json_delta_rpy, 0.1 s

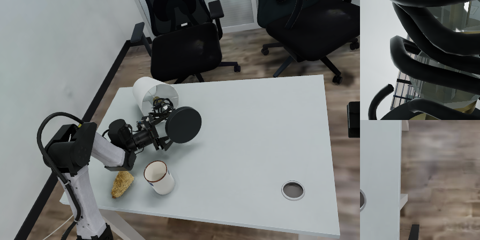R 267 -349 298, 45 2 -89, 2 -100 -2, 92. L 449 210 93, 62 -78 -9, 20 4 98, 91. Camera -146 -197 805, 61 38 -70, 24 -93 -29

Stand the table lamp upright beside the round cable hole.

{"left": {"position": {"x": 2.1, "y": -3.4, "z": -0.8}, "grip": 1.00}}
